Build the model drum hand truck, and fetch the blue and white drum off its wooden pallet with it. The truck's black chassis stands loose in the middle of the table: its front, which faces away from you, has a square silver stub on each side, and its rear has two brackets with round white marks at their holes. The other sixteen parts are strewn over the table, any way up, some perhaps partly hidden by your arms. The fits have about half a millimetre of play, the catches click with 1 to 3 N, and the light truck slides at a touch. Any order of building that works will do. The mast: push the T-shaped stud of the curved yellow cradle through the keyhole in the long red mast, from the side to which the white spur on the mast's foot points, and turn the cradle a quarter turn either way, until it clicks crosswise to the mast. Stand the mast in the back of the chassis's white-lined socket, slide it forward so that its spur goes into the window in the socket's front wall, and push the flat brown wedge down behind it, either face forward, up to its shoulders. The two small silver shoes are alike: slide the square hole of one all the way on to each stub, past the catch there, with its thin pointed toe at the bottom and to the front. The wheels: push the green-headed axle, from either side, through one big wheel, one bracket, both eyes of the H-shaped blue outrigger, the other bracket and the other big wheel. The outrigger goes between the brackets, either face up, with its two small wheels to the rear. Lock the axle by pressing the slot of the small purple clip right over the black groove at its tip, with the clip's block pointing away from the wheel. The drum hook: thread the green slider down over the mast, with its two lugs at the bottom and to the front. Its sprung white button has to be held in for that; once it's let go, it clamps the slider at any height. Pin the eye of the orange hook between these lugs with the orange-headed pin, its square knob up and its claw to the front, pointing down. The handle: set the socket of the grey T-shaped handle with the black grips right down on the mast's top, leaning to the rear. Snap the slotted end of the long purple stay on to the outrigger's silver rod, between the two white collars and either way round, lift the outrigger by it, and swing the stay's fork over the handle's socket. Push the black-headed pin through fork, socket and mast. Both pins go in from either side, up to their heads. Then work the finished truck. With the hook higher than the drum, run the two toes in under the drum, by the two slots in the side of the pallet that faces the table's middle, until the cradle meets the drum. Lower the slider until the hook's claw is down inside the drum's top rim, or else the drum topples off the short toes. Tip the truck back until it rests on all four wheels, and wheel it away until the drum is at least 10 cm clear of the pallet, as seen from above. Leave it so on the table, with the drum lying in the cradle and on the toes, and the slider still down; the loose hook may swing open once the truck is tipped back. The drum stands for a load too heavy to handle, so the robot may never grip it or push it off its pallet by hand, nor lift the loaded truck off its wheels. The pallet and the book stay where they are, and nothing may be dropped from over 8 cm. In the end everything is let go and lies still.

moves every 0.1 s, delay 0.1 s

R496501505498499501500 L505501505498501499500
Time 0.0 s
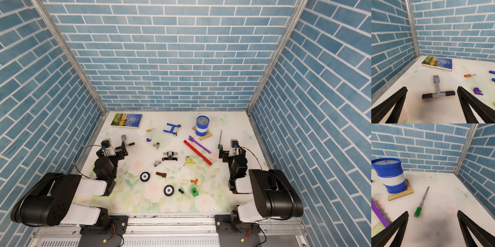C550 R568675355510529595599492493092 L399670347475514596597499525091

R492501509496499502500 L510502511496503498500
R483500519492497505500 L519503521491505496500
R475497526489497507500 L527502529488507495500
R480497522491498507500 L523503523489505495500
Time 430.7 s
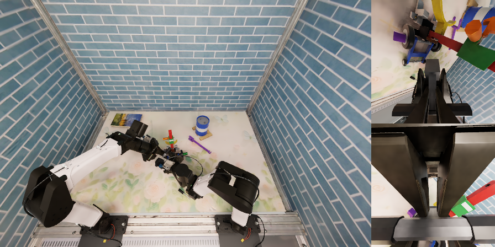C550 R474665338446516582561440552040 L471661329570571507557438553012

hold
R500499501501499500460
R500499501501500501460
R499500500500499500477
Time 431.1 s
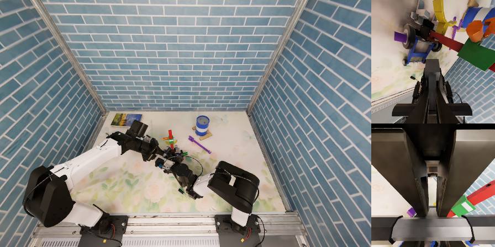C550 R474665339446516582561440552024 L471661329570571507558438553012

R499500499500499501477
R499500499500499500477
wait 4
R499500498 L499499500500500500514
R498499497 L498499501
R498500497 L498499501500500500506
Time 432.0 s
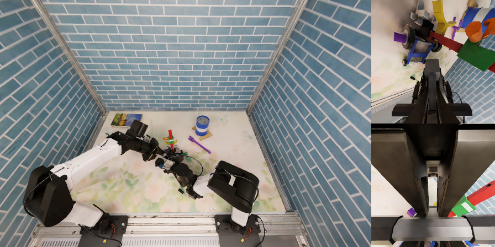C550 R474665339445516582561440552024 L470661329570571507558438553023

hold
hold
hold
R502499500 L498499499
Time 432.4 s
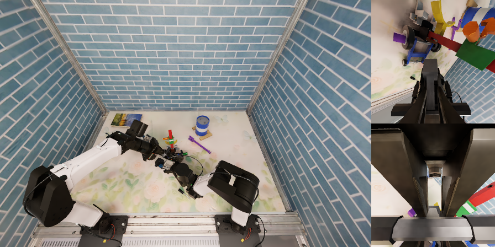C550 R473665339444516581560440553024 L471660329570571507558438552019

R502499500 L496497499
R502499501 L490491498
R502498501500502501490 L485485498500500500500
R504494502499504504490 L481479499503503499506
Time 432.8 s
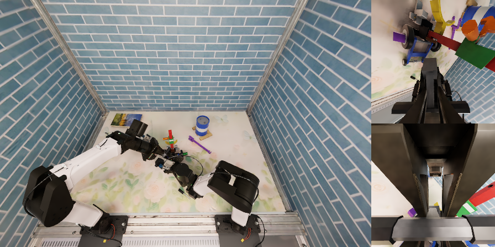C550 R474665339445516582560440552024 L469659329571571507558437552020

R505490503498505506490 L479475498506506499506
R506481505497508511490 L482474498510511498508
R507472506496511515490 L486476498513515498505
R505459507495513519490 L489478498515517497508
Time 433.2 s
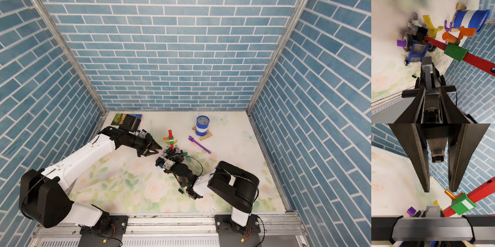C550 R475665339449517584565444551024 L464652332572569508560432541029

R503451507495515521490 L490479499516519497505
R504449506495516522490 L490479500517519497508
R507454504494516521490 L490480500518519497505
R511458502493516520490 L490483500517519497508
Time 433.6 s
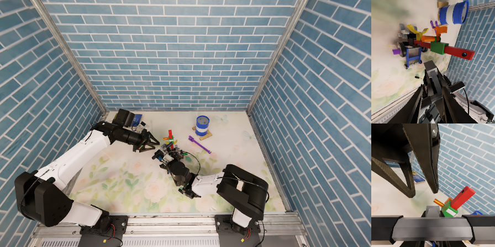C550 R475650340459511590582462542024 L461644334577564508563423513040

R513458501493516520490 L490485500517519497505
R515455500494516521490 L490485501518518497508
R517454498495516521490 L491484500518518496506
R519460508495516520490 L491484499519517496508
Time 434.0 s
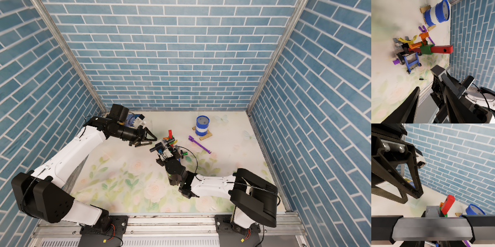C550 R477638339470509595593480531024 L457639337580560508560422486049

R519466517496515519490 L491483500519517496505
R517477525497512515490 L492487499516514497507
R514487527497509512490 L494490499512512497505
R512493526498507509490 L495494497508509498500
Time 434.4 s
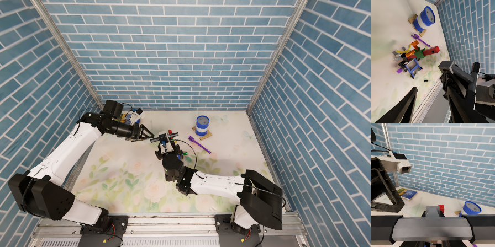C550 R480631344478507597597494522024 L455634338582557508556424466057

R506497522498505506490 L496496497505507498500
R503499517498503505490 L496497498504505498500
R502498513499502504490 L497498498502504498500
R502497512499501504490 L497499498501503498500
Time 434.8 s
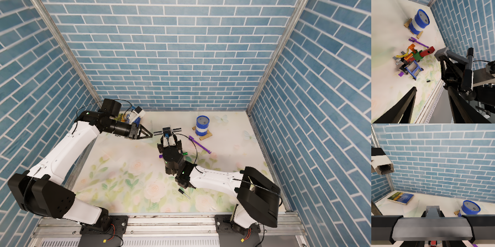C550 R482631349483508598598499517024 L454633339583555507552427456057

R502497512500501503490 L497499499500502499500
R502497514500501503490 L496499499500502499500
R501497514500501504490 L496498499501502499500
R500496512500501504490 L497499499
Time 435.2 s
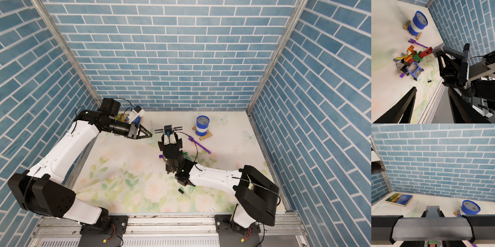C550 R483632352485508598599500515024 L454632339583555508551429453057

R500495508500500504490 L498501498
R500495506 L498501498
R500496505 L498501498497500498500
R500496505 L498501498497500498500
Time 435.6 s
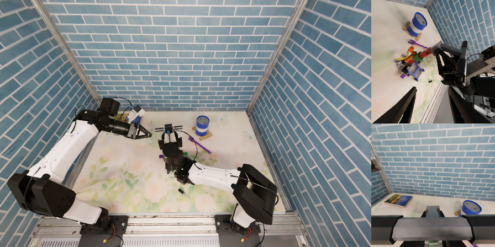C550 R482631352485508598599501515024 L454632339583555507551429452057

R500496505 L498501498
R500497504 L499502499
R500499502 L500502499
L500502499
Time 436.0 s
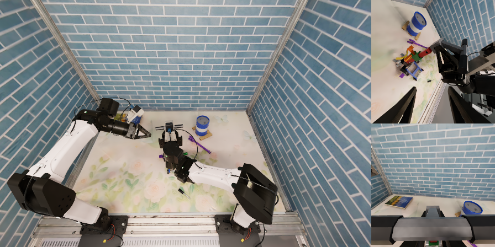C550 R483630354484508598599503515024 L453632339584553506550427453057

hold
hold
hold
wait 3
R500501500
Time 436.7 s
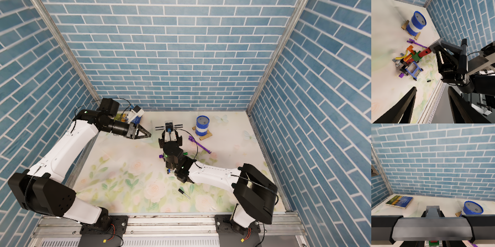C550 R482631354484508598599503516024 L453632339584553506550427453057

R500502500501499499490
R501503500
R501504500
R501505499501498500490
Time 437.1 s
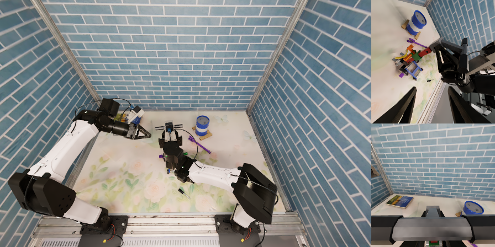C550 R482630354484507598599503516024 L453632338584553506550427453057

R501506499
R501507498
R502507498
R502507498
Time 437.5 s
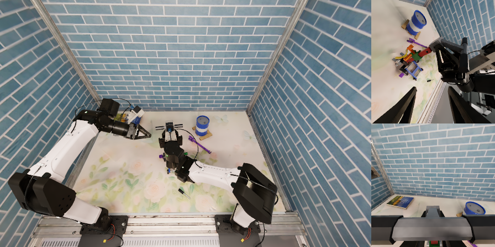C550 R482631354482507598598504517024 L453633338584553506550427454057

R502508498
R501506499
R500503499
R500501500
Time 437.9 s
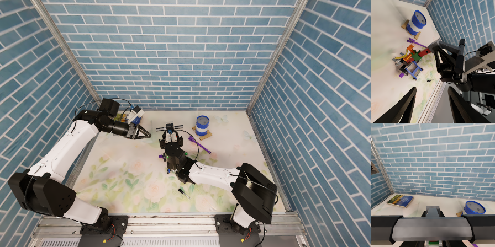C550 R482632354482507598598503518024 L453633338584553506550427454057

hold
hold
hold
hold
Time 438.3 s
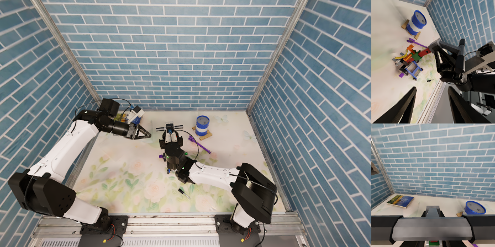C550 R482632354482507598598503518024 L453633338584553506550427454057

hold
hold
hold
hold
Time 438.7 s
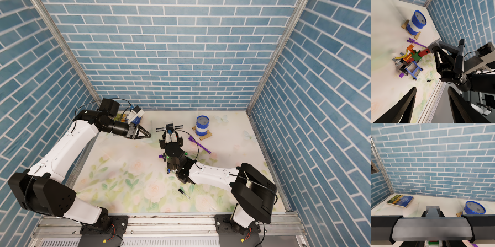C550 R483633354482507598598503518024 L453632338584553506550427453057

hold
hold
R501501500
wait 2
R500500500
R500501500
hold
R501503500
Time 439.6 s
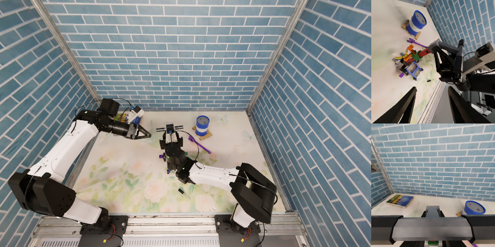C550 R483633354482507598598503518024 L453632338584553506550427454057

R500503499
R499502498
R498501497
R498501497
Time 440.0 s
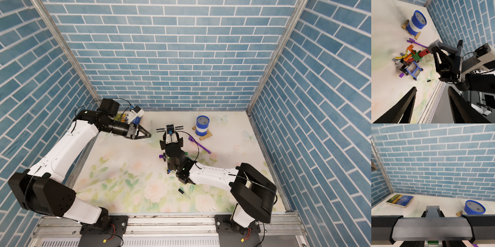C550 R483634354482507598598503518024 L453632338584553506550427454057

R498501498
R498501499
R499501501
R500501502
R500500502
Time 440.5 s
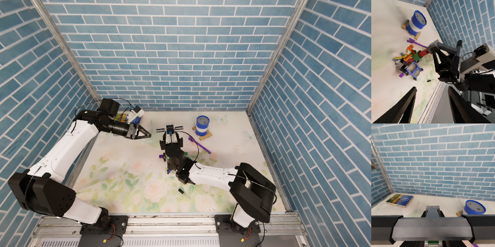C550 R483634354482507598598503518024 L453632338584553506550427453057

R500499501
R500499500
R499499498
R499502498
R499505498500500499490
R499505498
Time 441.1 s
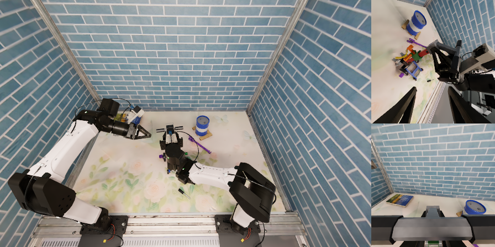C550 R483635354482507598598502518024 L453632338584553506550427453057

R499507498
R499507498499500499490
R499508498
R499509498
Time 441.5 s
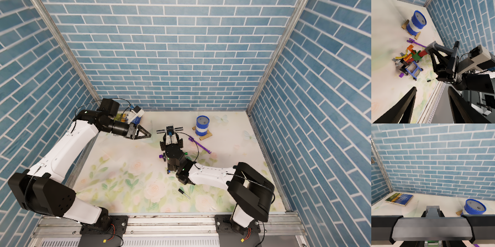C550 R483637354482508598598501518024 L453632338584553506550427453057

R499510499
R500510499
R499509498
R499508498
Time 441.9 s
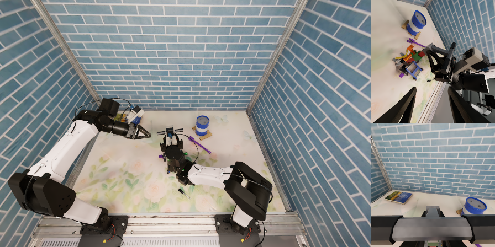C550 R483640354482508598598501518024 L453632338584553506550427453057

R499508498
R499508499
R499509498
R499509498
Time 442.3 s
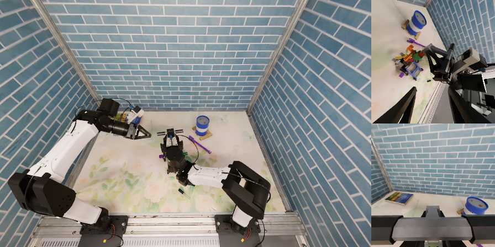C550 R483640354482507598598503518024 L453632338584553506550427453057

R499510498498500497490
R500510499498500497490
R500510499498500497490
R499507499
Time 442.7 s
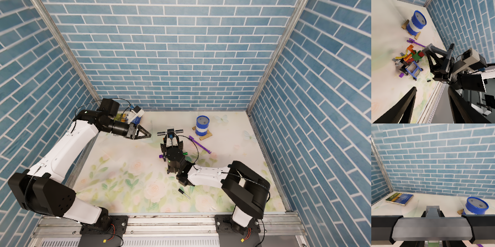C550 R483640354482506598598503518024 L453632338584553506550427453057

R499504498499500498490
R499502499499500499490
R499500499
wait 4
R500500500499501500514
R500499500 L501500499
R500499500500500500507
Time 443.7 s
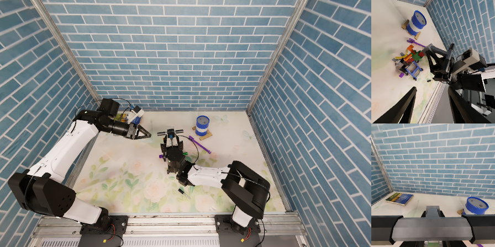C550 R483641354482508598598502518037 L453632338584553506550427453057

R500496500501500502495
R500493500501500503500
R500493500501500503500
R500493500501500503500
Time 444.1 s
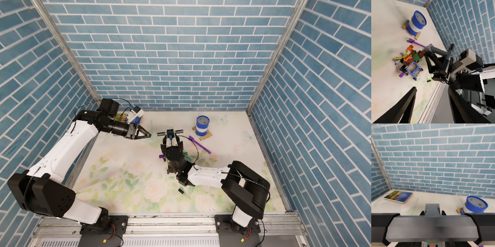C550 R483642354482508598598501518032 L453632338584553506550427454057

R500493500
R500494500
R501494500
R501495500
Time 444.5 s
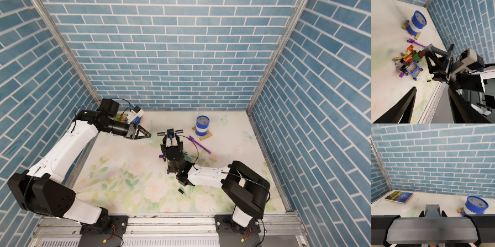C550 R483641354482508598598502518032 L453632338584553506550427454057

R501495500
R500495500
R501496497
R501497495
R503499489 L500500501
R504502482 L500501501
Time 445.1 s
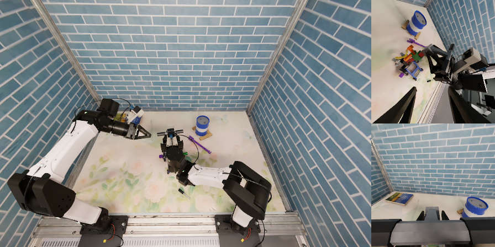C550 R483638353482506598598505518032 L453632338584553506550427454057

R510507478498499496500 L500505504502501500500
R517512478495499492500 L500509508504502500500
R529516488491499486500 L502517514507503499500
R536520496487498481500 L504524519510505498500
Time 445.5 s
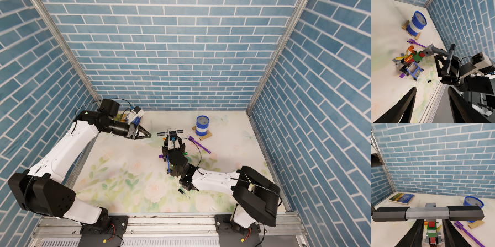C550 R487636347480507598598504519032 L453634339584553507549428451057

R540527502484496476500 L505531523512506497505
R544533507482496473500 L505533525513507496505
R544538506480495471500 L505533525514507495500
R541542504479493470500 L505531524516508494500
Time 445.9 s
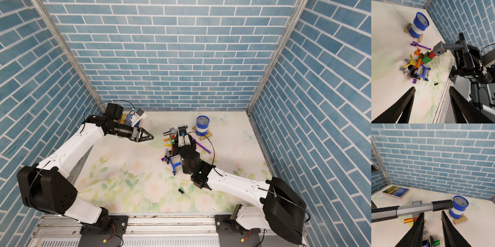C550 R503635350482522596597489520032 L454646345585552508546434441062

R538542502478491470500 L505529522517508494500
R537538501478490470500 L504529520517508494500
R536532501478490472500 L504529518517508494505
R535528500479489473500 L503529516517507493505
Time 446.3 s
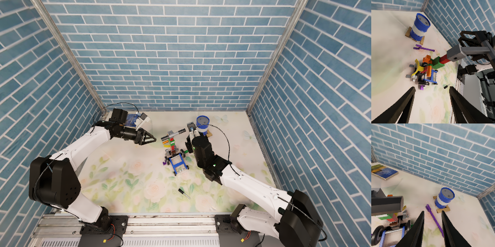C550 R515639353486540591592472527032 L455655349587549510541440431064

R535528499479489474500 L503529513517507493500
R536529498478489474500 L502528512517507494500
R531532498477488476500 L502527510517508494500
R525534499476488479500 L502526509517508494500
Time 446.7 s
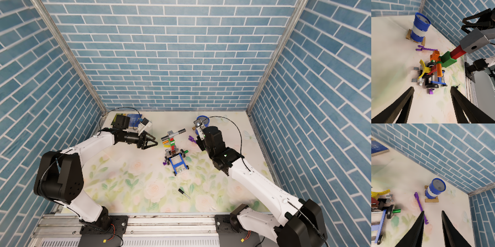C550 R528641356492555583584458536032 L456665352589545512536449422066

R513545500473489483500 L501527505517508494500
R504554501469489486500 L501527502517508494500
R498558500468490489500 L500526500517507494505
R497557499468491492500 L500525499517507494505
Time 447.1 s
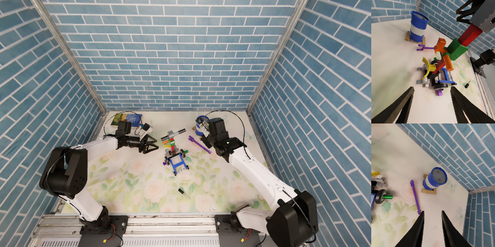C550 R531651361496575566574458553032 L456675352591541512529461413070

R497556498468492494500 L500523498518507494505
R497554498468493495500 L500522497518507495500
R497554497468493495500 L499521494518507495500
R497554495467493495500 L499521492518507495500
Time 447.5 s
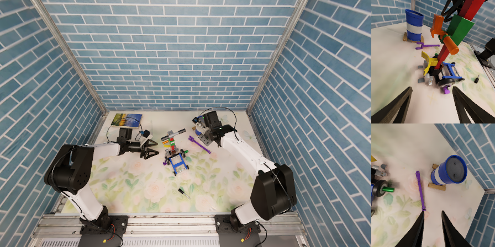C550 R529663366497589545570470565032 L456683350592537514524473407073

R498553492468494495500 L498519491517507495500
R499549490469494495500 L499517491515507495500
R501542486473495496500 L499512493513506495500
R502537485476495497500 L499510493511505495500
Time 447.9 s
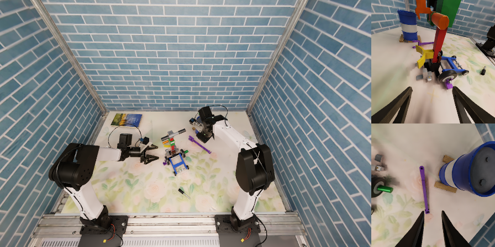C550 R527674370499597526567482572032 L456688347593533514520485403073

R503533483478496497500 L499508493510505496500
R503530484480496497500 L499508493508504496500
R502529484481497497500 L499507494506504497500
R503528484482497498500 L498508494505504497500
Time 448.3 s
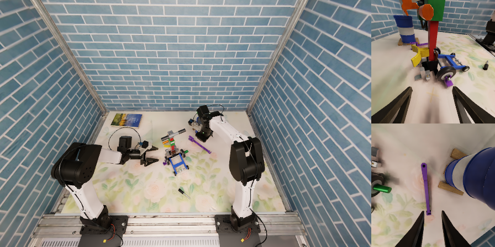C550 R527677370500599517566487574032 L456689346594531514518492402073

R503525484484497498500 L498507495503503497500
R504524484484497498500 L498508494502503497500
R503524485484497498500 L498508493502503497500
R503525485484497498500 L498508493502503498500
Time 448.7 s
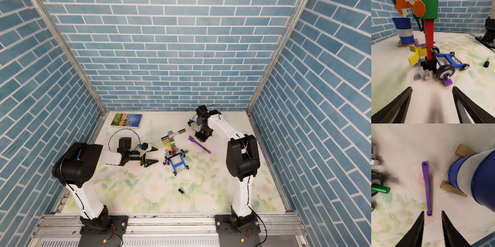C550 R526680371501599511565492576032 L456690345594530514516496401073

R504524484485498498500 L498507495501503498500
R504521482487498498500 L499506496500502498500
R504518482488498499500 L499506496499502498500
R504517483489498499500 L499506496499502498500
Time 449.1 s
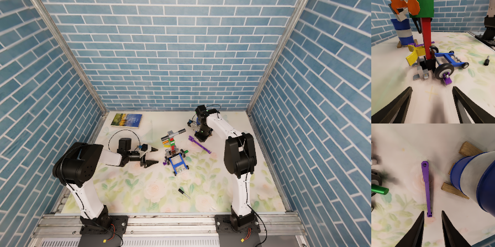C550 R526681371501600508565493576032 L455690345594530515516499401073

R504517484489498499500 L499506496498502498500
R504517484490498499500 L499505497498502498500
R503515486491499499500 L499502498
R502510490494499499500
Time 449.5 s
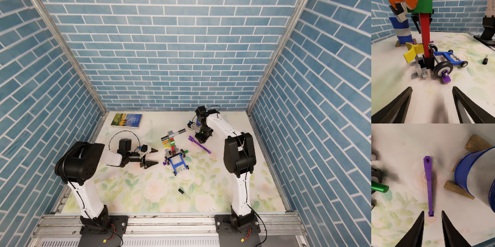C550 R527684369502600501564498577032 L455692344595528513514496401073

R501506493496499500500
R501504496
R501502498
R501502498
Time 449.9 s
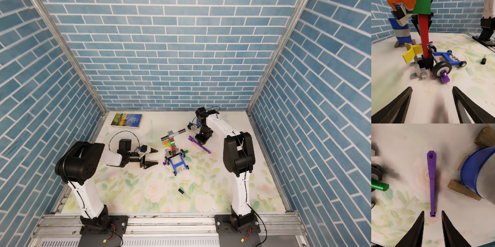C550 R527685368501600500563499578032 L455692343595528512513497401073

R501502498
R500502499
hold
hold
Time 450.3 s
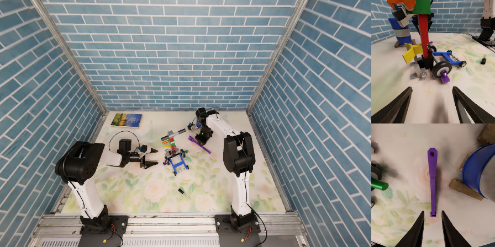C550 R527686367502600499563500578032 L455692343595528512513497401073

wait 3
R499505500 L505501500
R498509500 L510502501
R498516500 L517504502
R498518501 L520505503
